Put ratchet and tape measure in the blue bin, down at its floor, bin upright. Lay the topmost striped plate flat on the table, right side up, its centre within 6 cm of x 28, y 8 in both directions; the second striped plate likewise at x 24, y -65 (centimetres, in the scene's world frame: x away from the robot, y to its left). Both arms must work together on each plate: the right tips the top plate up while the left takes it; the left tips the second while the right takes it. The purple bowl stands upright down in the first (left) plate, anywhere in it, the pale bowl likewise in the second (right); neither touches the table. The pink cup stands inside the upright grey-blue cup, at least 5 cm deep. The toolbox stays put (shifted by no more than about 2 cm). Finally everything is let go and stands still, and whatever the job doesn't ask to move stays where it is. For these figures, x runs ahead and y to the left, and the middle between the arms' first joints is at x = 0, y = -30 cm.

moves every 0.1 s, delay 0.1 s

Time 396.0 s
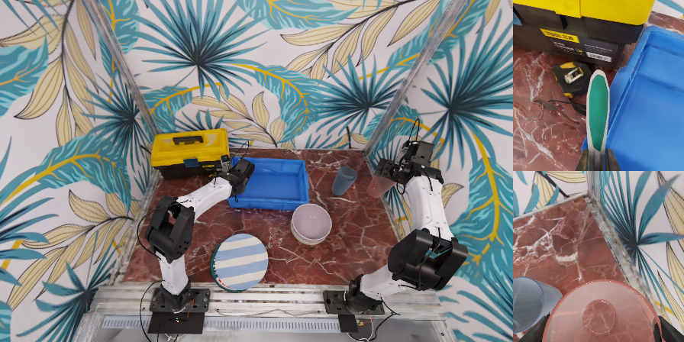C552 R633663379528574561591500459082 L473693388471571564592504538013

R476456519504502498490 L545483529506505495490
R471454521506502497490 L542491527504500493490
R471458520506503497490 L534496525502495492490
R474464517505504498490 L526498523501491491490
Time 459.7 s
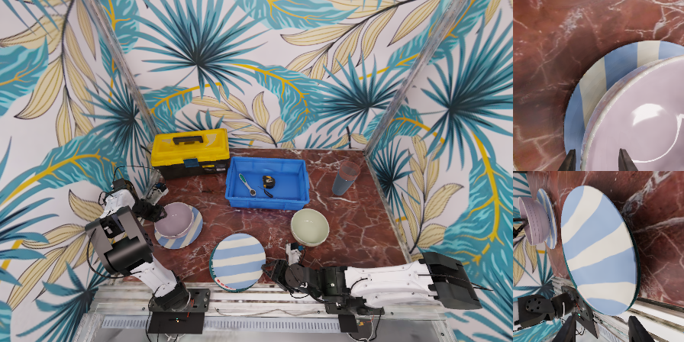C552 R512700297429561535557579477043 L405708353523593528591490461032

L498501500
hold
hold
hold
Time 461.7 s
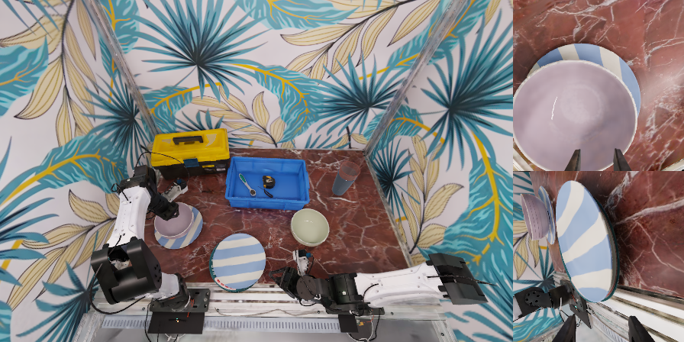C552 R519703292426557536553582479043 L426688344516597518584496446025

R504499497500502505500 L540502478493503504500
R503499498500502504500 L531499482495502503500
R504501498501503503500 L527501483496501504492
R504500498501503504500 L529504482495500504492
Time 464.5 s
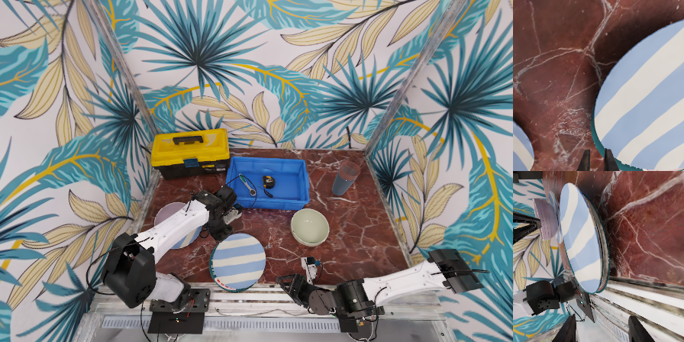C552 R524704288423550539545587478043 L470701327504600500573497432011

L500502498
hold
hold
hold
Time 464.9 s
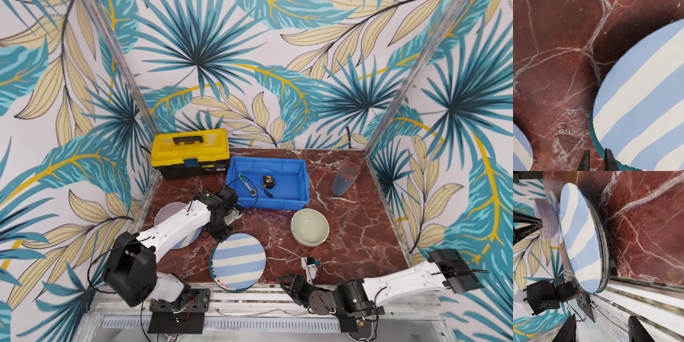C552 R524704288423550539544587478043 L471701327503600499573498432011

hold
L499510499
L499519500
L499527501
L501527504
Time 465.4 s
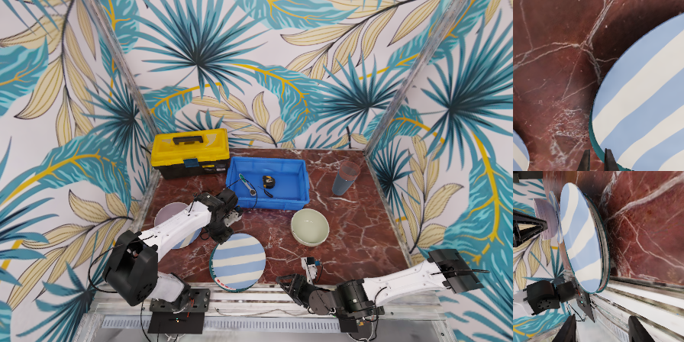C552 R524704288423550539544587478043 L470705326501600497573497432011

L502520507
L503515508503501498500
L504512508503501498500
L503509507503501499500
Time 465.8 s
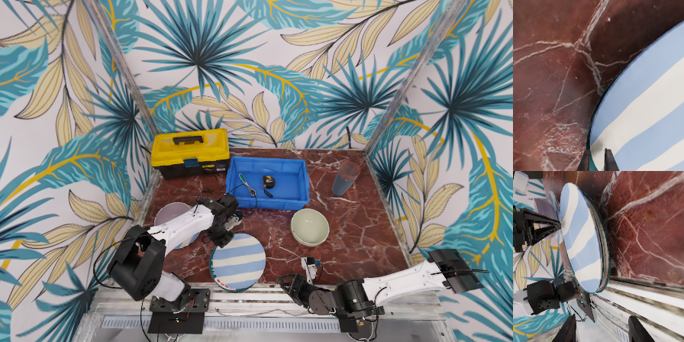C552 R524704288423550539544587478043 L470712325500600496573497432011

L502505506
L501502505
L501501504
L501501504
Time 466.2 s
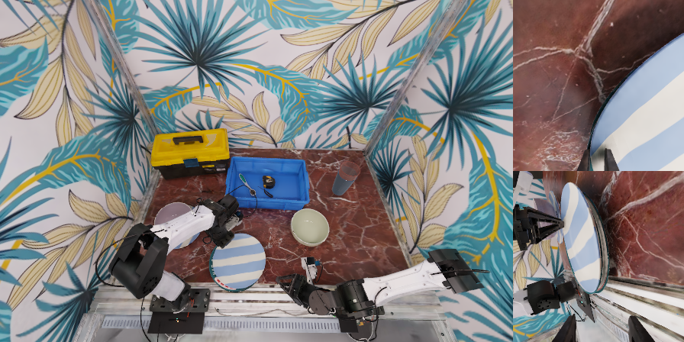C552 R524704288423550539544587478043 L470714326500600497573498432011

L501501504
L501501504
L504501502
L506502500
L507502499
L508503497
L509504495
L509504493
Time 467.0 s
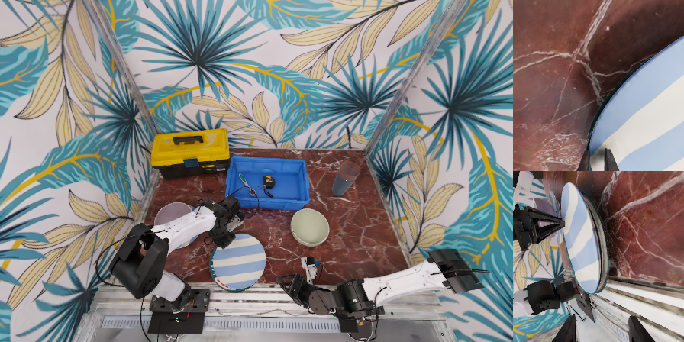C552 R524704288423550539544587478043 L471714326499600499572500431011

L507504494
L505503495498498498500
L504502495498498498500
L504502495498499498500
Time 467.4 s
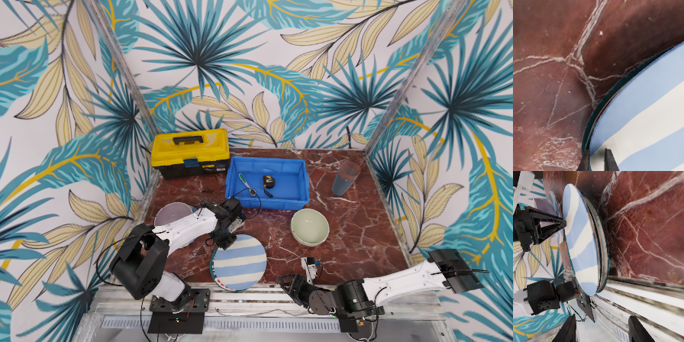C552 R524704288423550539544587478043 L472714326499600501572501431011

L504502495498499498500
L504502495498499498500
L504502495498499498500
L504502495498499498500
L507503492494499494500
L511503488491499490500
L515504485488499487500
L518505482486500485500
L517504481486500487500
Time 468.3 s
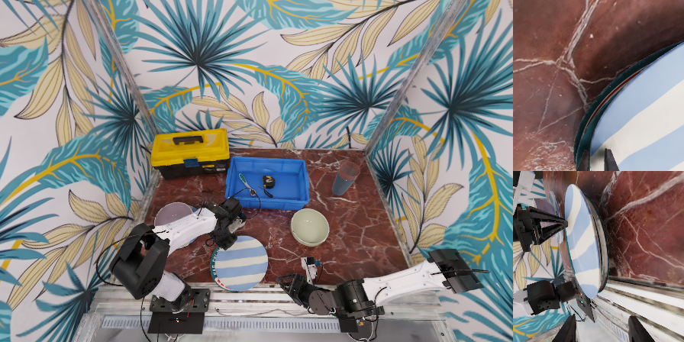C552 R524704288423550539544587478043 L473715325504600498573496431011

L518504479487501488500
L518505478488501490500
L519506477488501491500
L518507476488501492500
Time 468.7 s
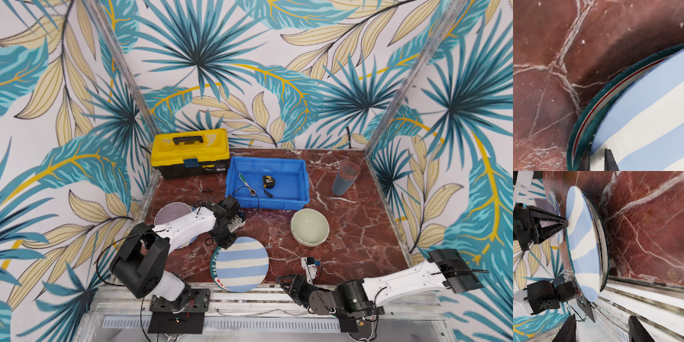C552 R524704288423550539544587478043 L475715324510599495573489432011

L517506476489501493500
L512502482492500495500
L510501485493499496500
L508500487493499496500
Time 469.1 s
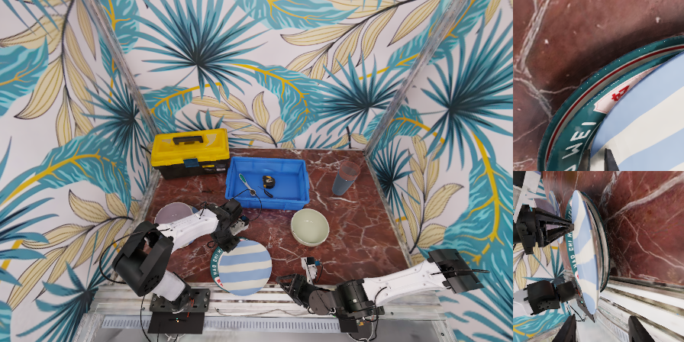C552 R524704288423550539544587478043 L478717321513599490571484432011

L507500487493499496500
L507500487493499496500
L507500487493499496500
L506500488494500497500
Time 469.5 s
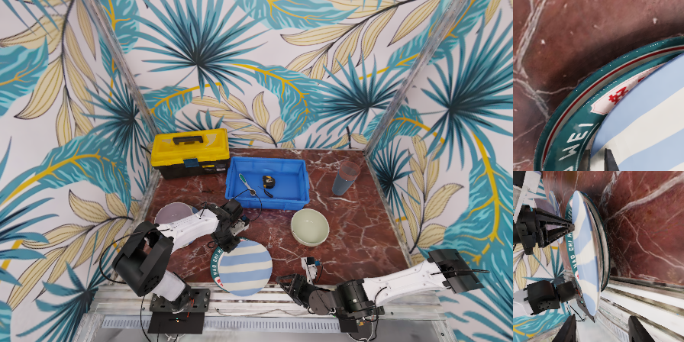C552 R524704288423550539544587478043 L479717321514599490571483432011

L504500490495500498500
L502499494497500499500
L500499496
L499499497
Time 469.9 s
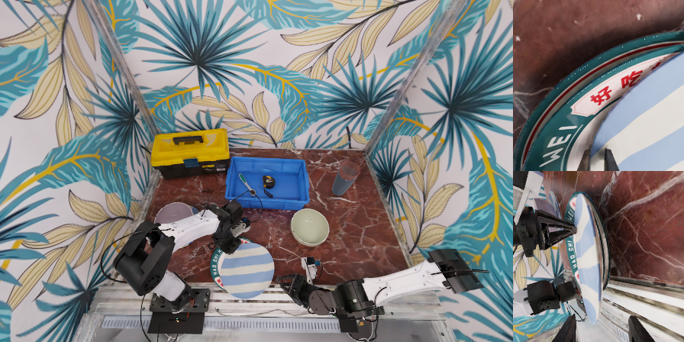C552 R524704288423550539544587478043 L480717319516598486571479433011

L499499498
hold
hold
hold
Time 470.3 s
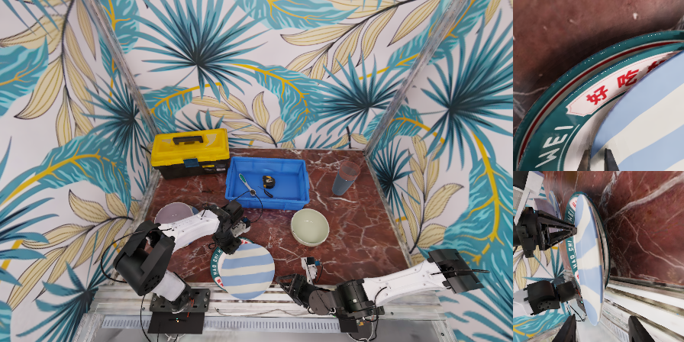C552 R524704288423550539544587478043 L480717318517598485571478433011

hold
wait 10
L499499502
L499499502
L500500502
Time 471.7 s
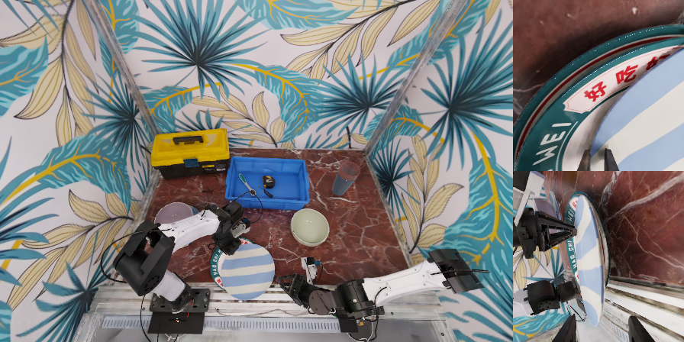C552 R524704288423550539545587478043 L480717318516597485571478433011

R496500502 L500500502
R493501503499500501500 L500500502
R490500504 L500500502
R488500505498500503500 L500500502
R487499505498500504500 L500500502
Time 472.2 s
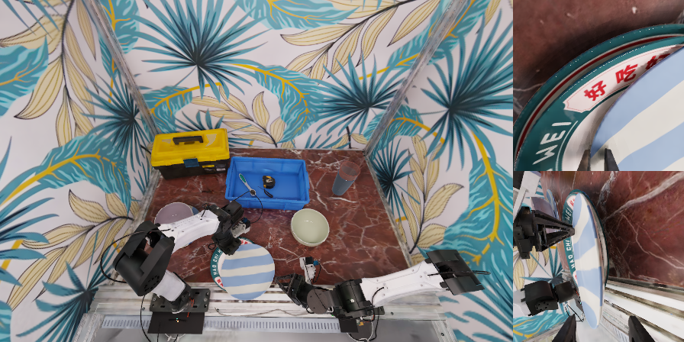C552 R523705288423551538545586477043 L480717318516597485571478433011

R487498504498500504500 L500500502
R487498504498500504500 L500500502
R488499504499500504500 L500500502
R490497504499500504500 L500500502
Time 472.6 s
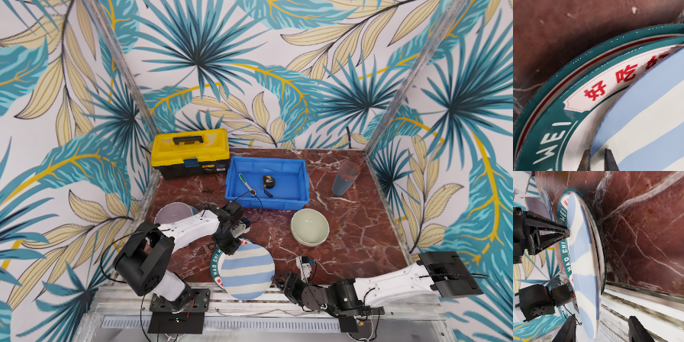C552 R520708290424552538547585476043 L480717318516597485571478433011

R490495503500500504500 L500500502
R490497504500500504500 L500500502
R492499504500501503500
R491499505500501503500
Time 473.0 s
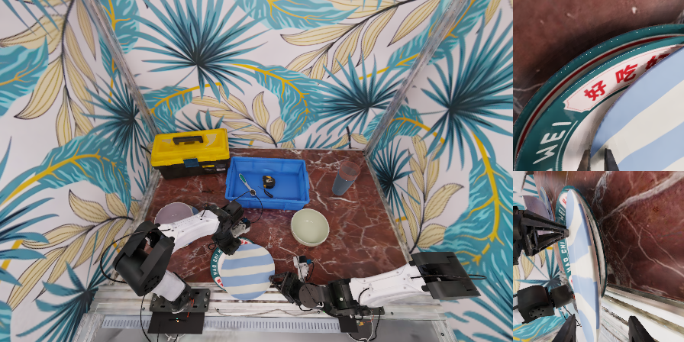C552 R518709290423552537546585476043 L480717318516597485571478433011

R490498505500501504500
R491498505500501503500
R493496504500501504500
R494493503500500504500
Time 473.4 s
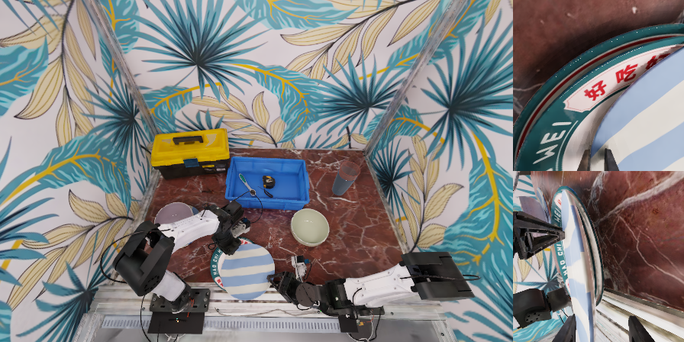C552 R517710291423552537546585476043 L480717318516598485571478433011

R495493503500501503500
R497495503
R497496503
R497496503
R497496502
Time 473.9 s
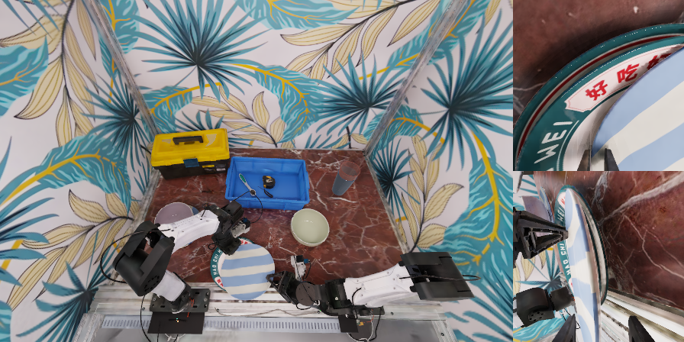C552 R516710291423551537545586475043 L480717318516598485571478433011

R498496501
R498497501500500501460
R498497501500500501460
R498497500500500501479
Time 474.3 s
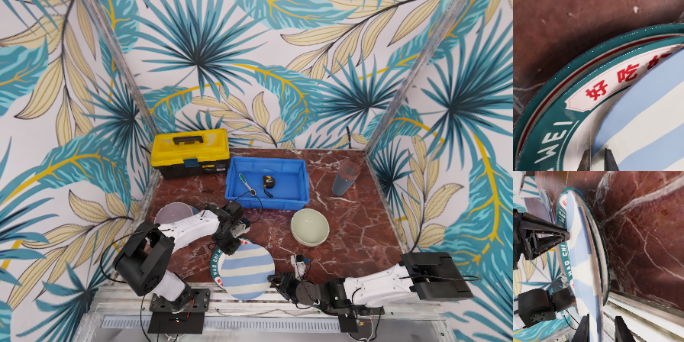C552 R516709292422550538544586475013 L480717318516598485571478433011

R499499499500499500495
R499499499500499500495
R499499499500500500495
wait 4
R500496500 L500491501
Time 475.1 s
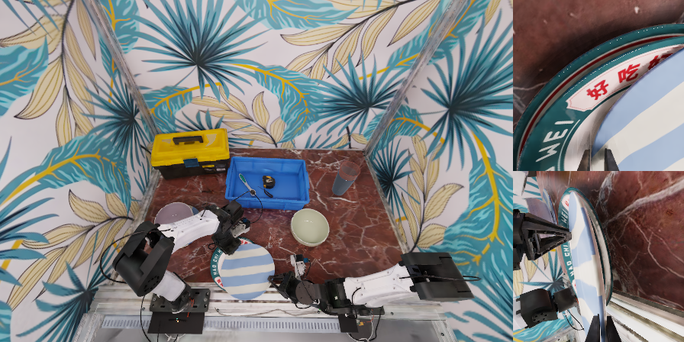C552 R516709292422550538544586475005 L480717318516598485571479433011

R500492501 L499481501
R500487501500500501495 L496468506
R499483501 L493457510
R498481500501500504495 L489456510
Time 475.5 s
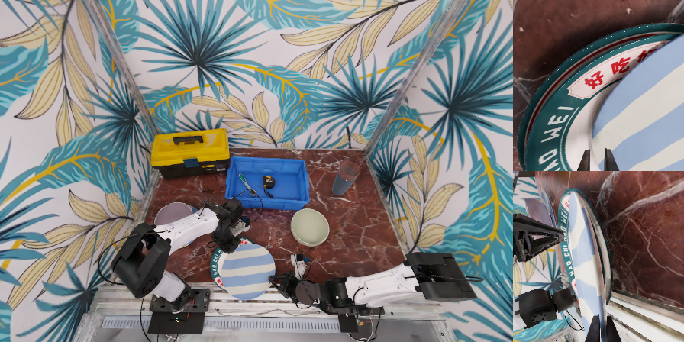C552 R516708292423552538546585475005 L479712319516598485571479433011

R497470503502498508495 L480454514499501501513
R497458506504497513495 L473453518498502501513
R499456511504492516495 L470459524498503501525
R501458515504488517495 L470469524497504502518
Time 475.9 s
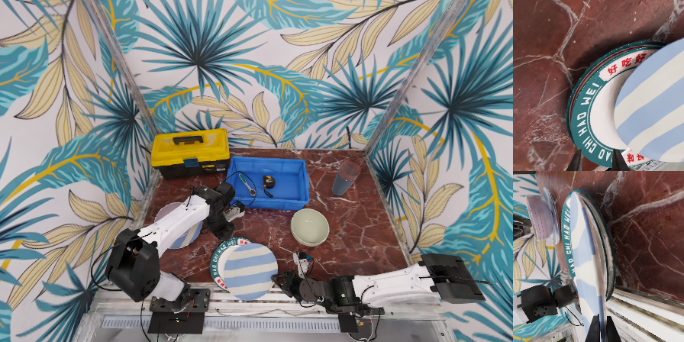C552 R518704292422551536546586477005 L475697327518598489573479435027

R500470510503489513495 L478486512495505503509
R504481505503485510495 L481492509495505503512
R506486502503481509495 L483492510497505502512
R511484505503479510495 L485491513498503501511
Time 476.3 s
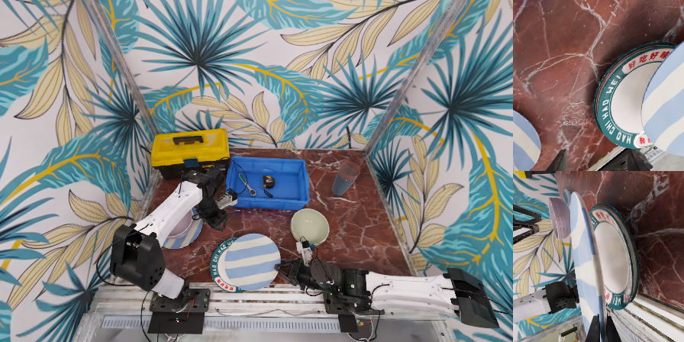C552 R522698299417545532541589480005 L468690333517598487572479434048

R512479507504479512495 L487493512499503501505
R515475504505478513495 L492496505499503501500
R519474502506478513495 L495499502499503501500
R511475495506480512495 L498499501
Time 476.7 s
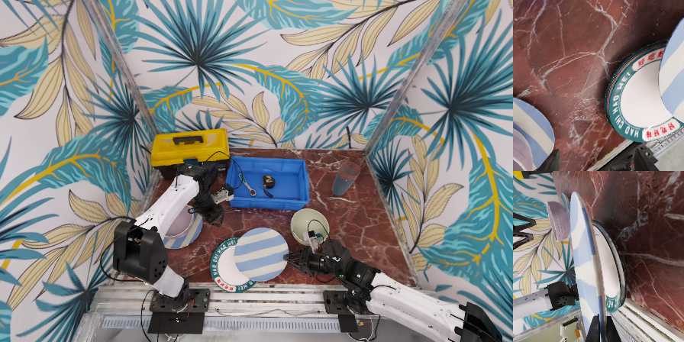C552 R531699308414544526540589479005 L465688337517598486572479434056

R511473494508481512495 L498500502
R514470496508482512495 L498500502
R520466503509487512495 L498500503
R521465506510490511495 L498500502
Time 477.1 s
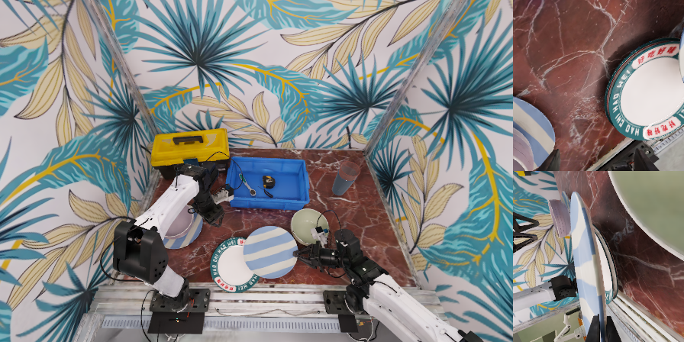C552 R540698312412542522538590480005 L465688337516598486571479433056

R518468500510489510495
R518474496507489510495
R517477495506492510495
R516477494505494510495
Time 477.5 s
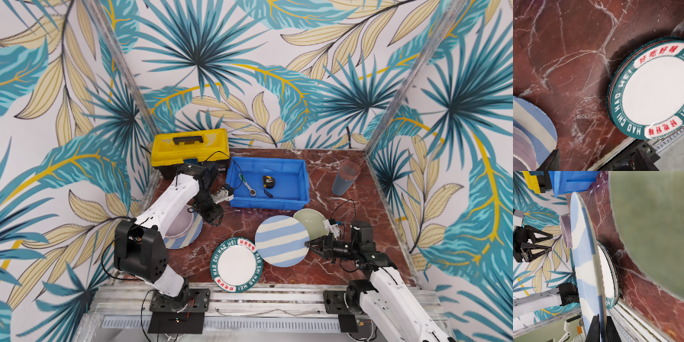C552 R550694318413541528537591483005 L464688337516598486571479432056

R514476494506495511495
R514475495505496512495
R517473497505500513495
R520472499505504514495
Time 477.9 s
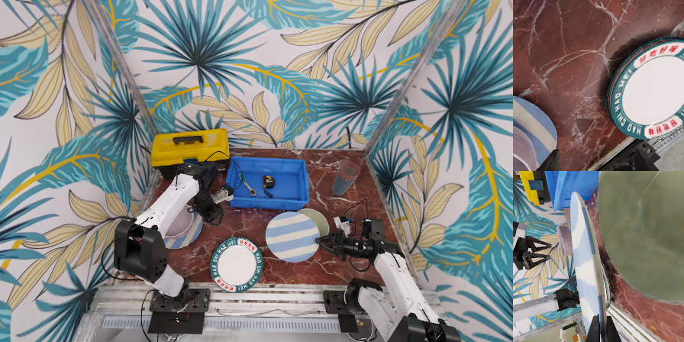C552 R559693321416544532540590482005 L464688337516598486571479432056

R523470501505508515495
R524468503506510515495
R513469502506508516495
R513469503505511516495
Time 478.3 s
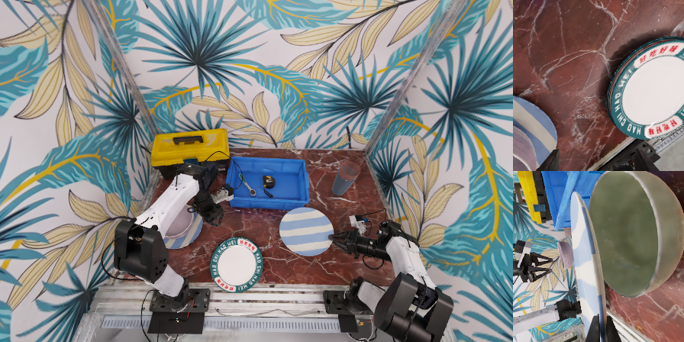C552 R572692324421545541540590480005 L464688337516598486571479432056

R517469505504515516495
R518470507502516517495
R522471511503518517495
R524472511503519517495
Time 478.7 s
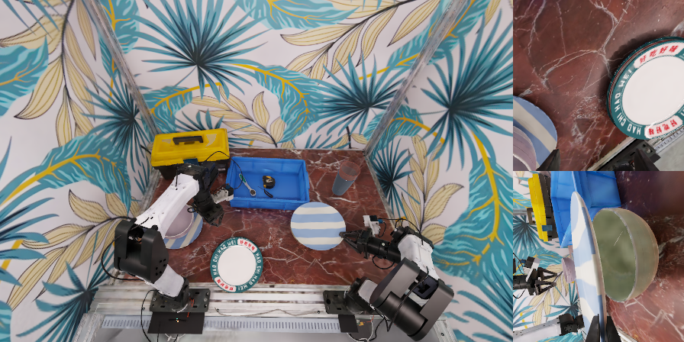C552 R582689326427543552538590479005 L464688337516598486571479432056

R520474510502519517495
R523474511503520517495
R526475512504522517495
R523476512504520517495
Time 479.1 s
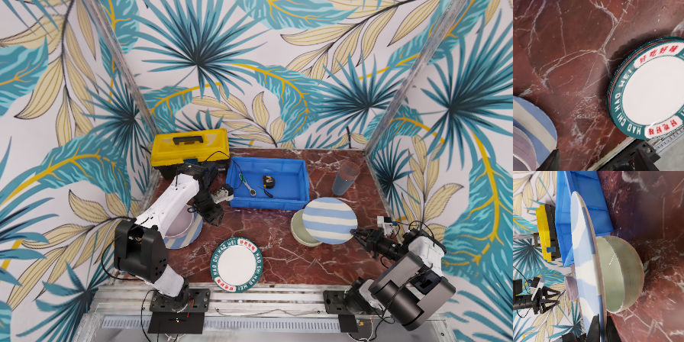C552 R592688328436543564535590474005 L464688337516598486571479432056

R528478513505521516495
R530480513506522516495
R527481511507521516495
R529485509508521515495
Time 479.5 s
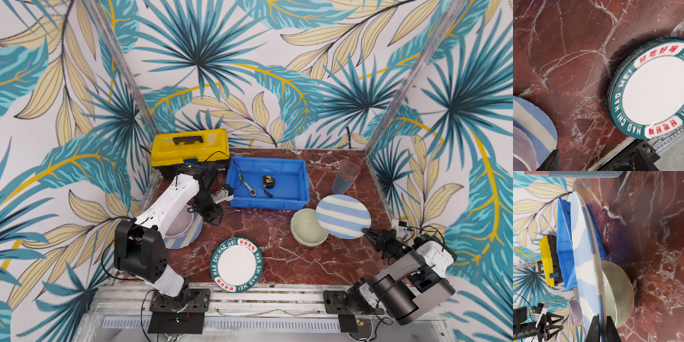C552 R603688330450545574530589466005 L464688337516598486571479432056

R529490505509520514495
R525491504510518513495
R517501497510515513495
R510510491509512512495
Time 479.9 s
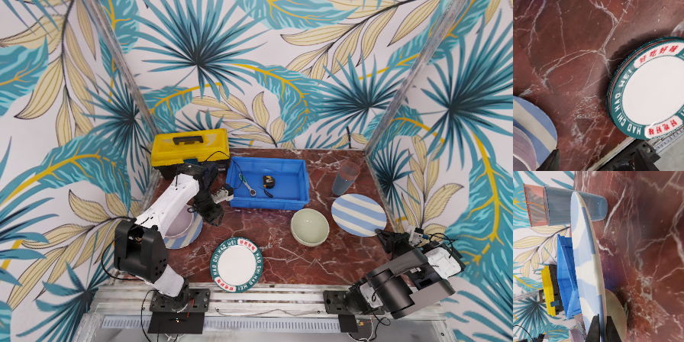C552 R616690329466546582525589461005 L464688337516598486571479432056

R508517486509510512495
R500521485509506509495
R493524485509503506495
R486521488509501505495
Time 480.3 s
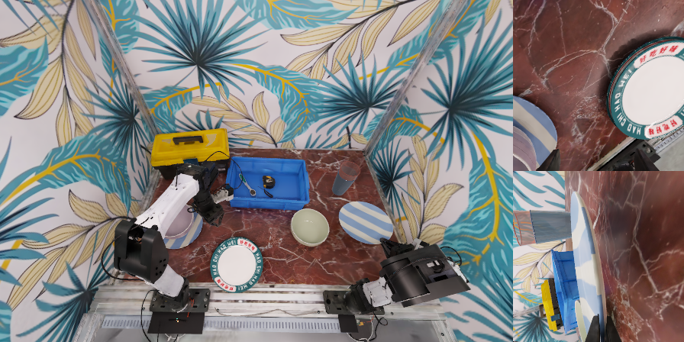C552 R622699324473545585518589459005 L464688337516598486571479432056

R483520493508501505495
R483517497508501506495
R484512500508502507495
R485509502508503509495
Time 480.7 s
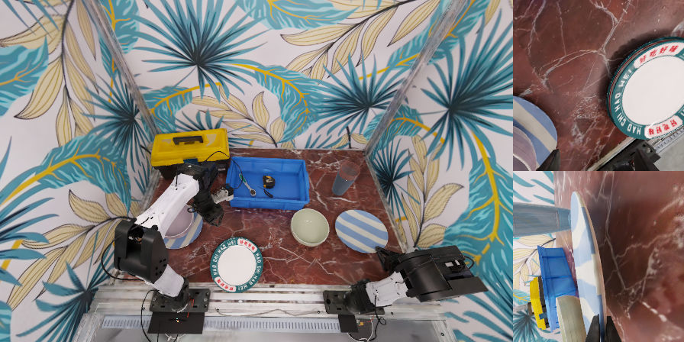C552 R621710320472545585522589460005 L464688337516598486571479432056

R486506504508503509495
R485504504508504510495
R485500504507504511495
R485500503506503510495
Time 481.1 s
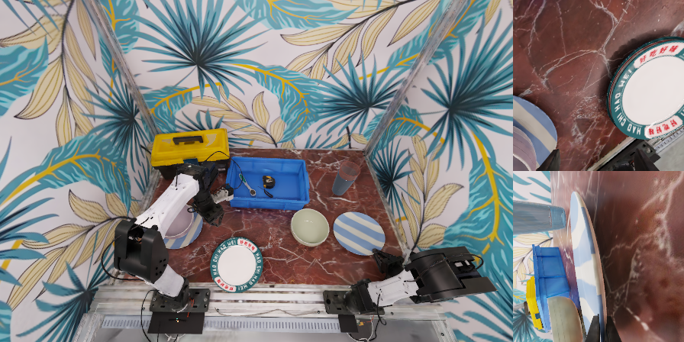C552 R620714320472544586522590462005 L464688337516598486571479432056

R486501502505503509495
R485502502504503509495
R485501502504503508495
R486500501503502508495
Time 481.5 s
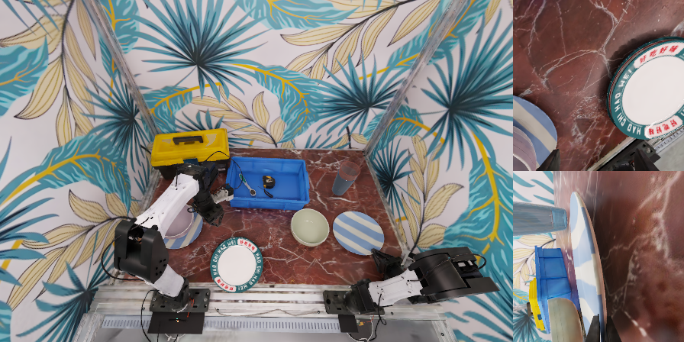C552 R620716320473541587521591464005 L464688337516598486571479432056

R486499501502502509495
R487499500502501509495
R487500500500501508514
R487502500498501507505
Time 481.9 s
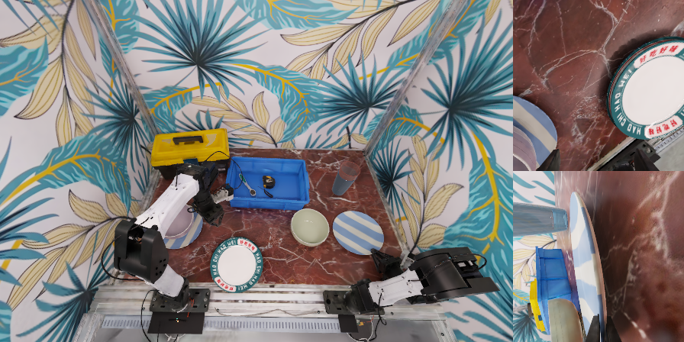C552 R620716320473540588520591464006 L464688337516598486571479432056

R487503500496501506511
R488502500495502506505
R488500501497502507510
R488498500498502507506
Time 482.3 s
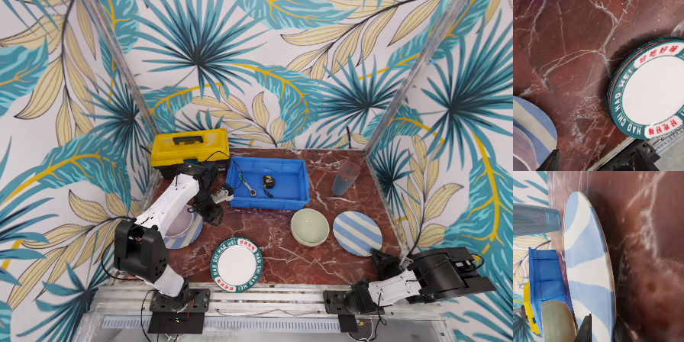C552 R620718320475544586522589461019 L464688337516598486571479432056

R488498500499502508500
R487497500500501508500
R487497500500501508500
R488496501501501508500
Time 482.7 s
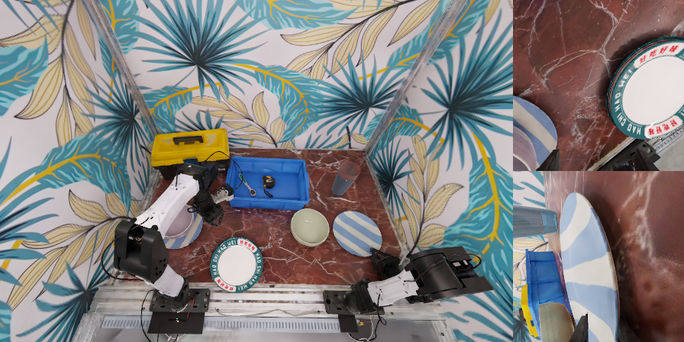C552 R619718320475546586521589459023 L464688337516598486571479432056

R490496501501500507500
R493496501501500505500
R496496501501500503500
R498497501
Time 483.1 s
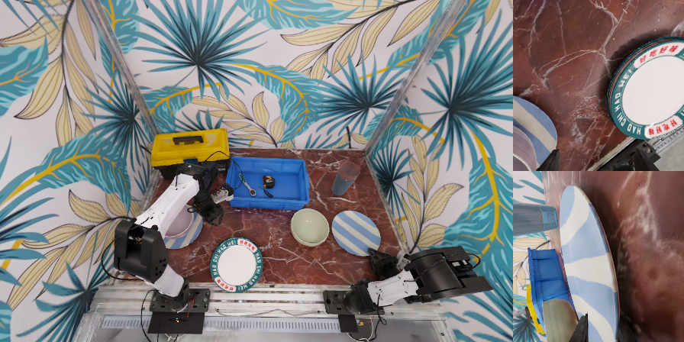C552 R617718320473545585517589458023 L464688337516598486571479432056

R500497501
R501498501
R501498501
R501499501
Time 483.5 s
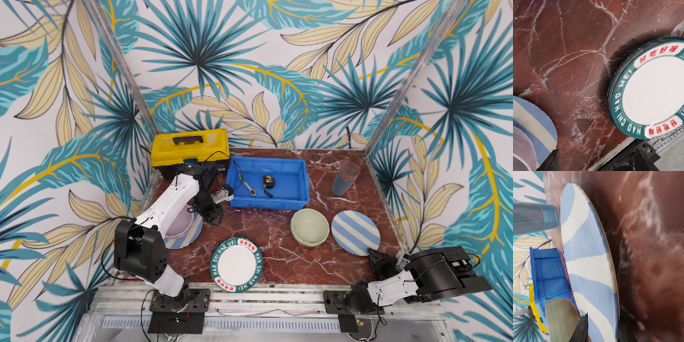C552 R616718320472544585515590458023 L464688337516598486571479432056

hold
hold
hold
hold
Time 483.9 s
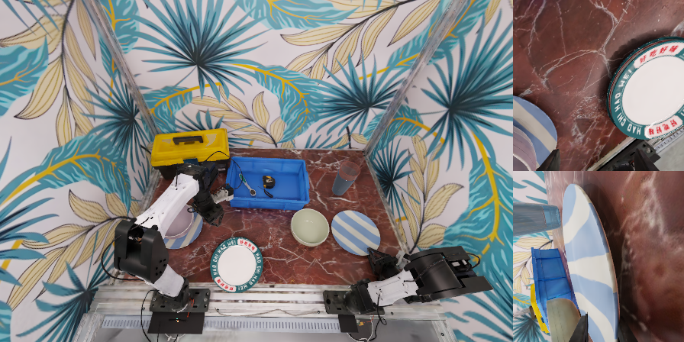C552 R616717320473544586515590459023 L464688337516598486571479432056

R504498491
R507496483
R508483476
R507471473
R487462488491496499500
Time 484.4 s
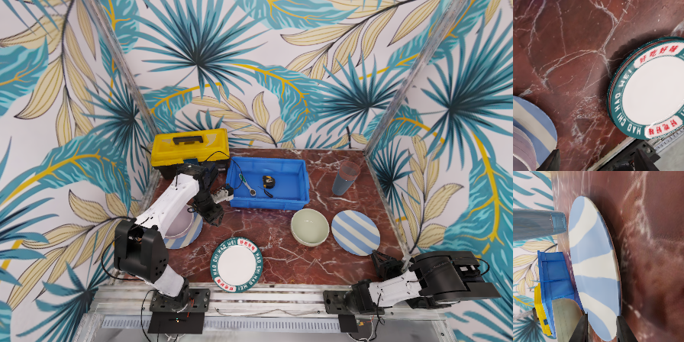C552 R620714316477541588515591461024 L464688337516598486571479432056

R469457502485494498500
R455469514480494499505
R454487516477499504505
R464505512476505509500
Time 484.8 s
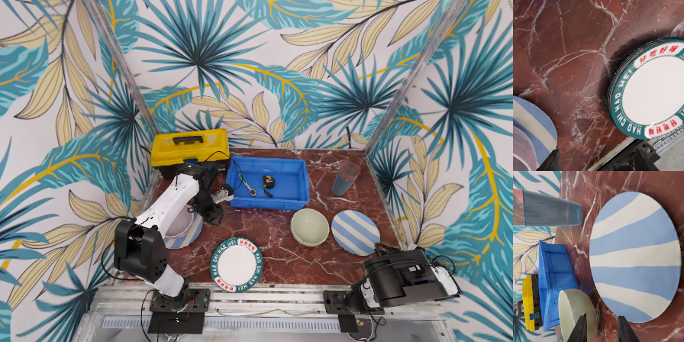C552 R613698319476550583532585458027 L464688337516598486571479432056

R474510510474510505500
R481509511472513499500
R492509509476514497500
R497507509477518493505
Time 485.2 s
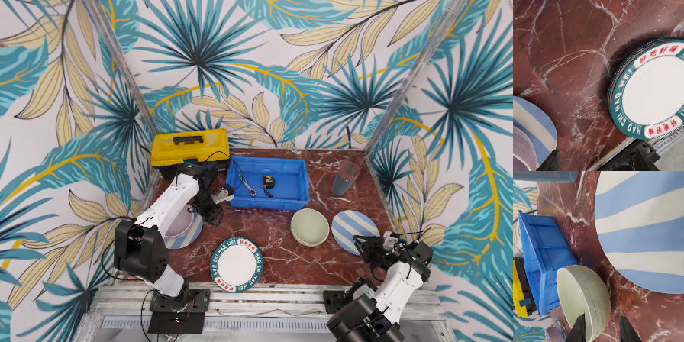C552 R594697324467564570535577446028 L464688337516598486571479432056

R499504511477521488505
R504498512484517486500
R507490516487520482500
R506487518488522479500
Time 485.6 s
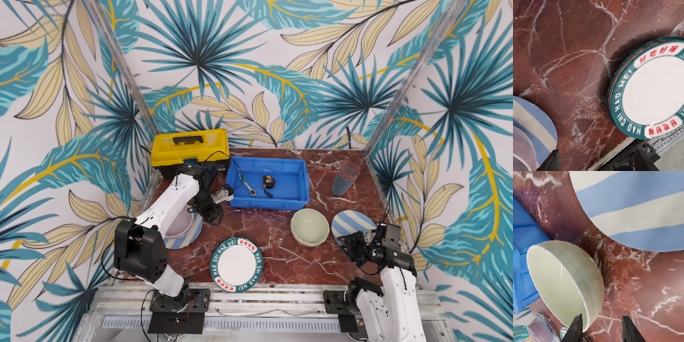C552 R583700322469580550538559429032 L464688337516598486571479432056

R504487518492517482500
R503487516493519481505
R501488513492520480505
R498487513495515483500
